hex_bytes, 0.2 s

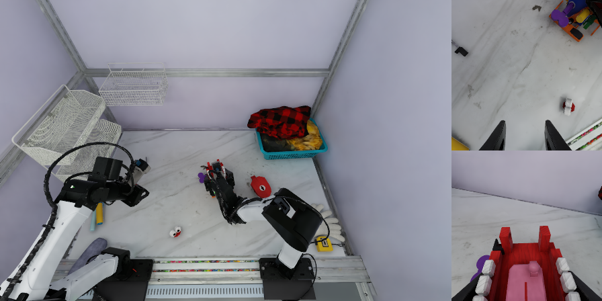R -36 750 459, -24 30 92, 96 -7 27, 80. L -306 662 328, 24 87 43, 87 0 -50, 39. Camera 883, 0 79 62, 100 -1 0

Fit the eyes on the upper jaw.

8178CD8A587980A7F8939800800800800800800949
